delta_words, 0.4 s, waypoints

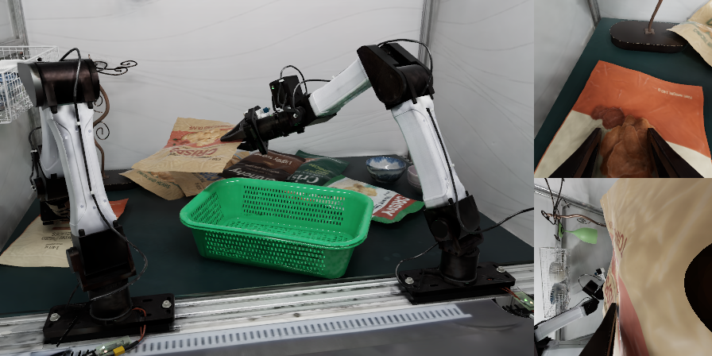R -97 331 1118, -93 34 13, 36 91 22, 12. L -459 474 1007, -23 60 76, 96 0 30, 56. Camera 507, 0 36 93, 100 0 0

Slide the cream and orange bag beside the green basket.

R right 1 down 20 away 5 tipnear 1 tipright 1 close 3 L right 30 down 20 near 70 tipnear 4 tipright 2 close 1
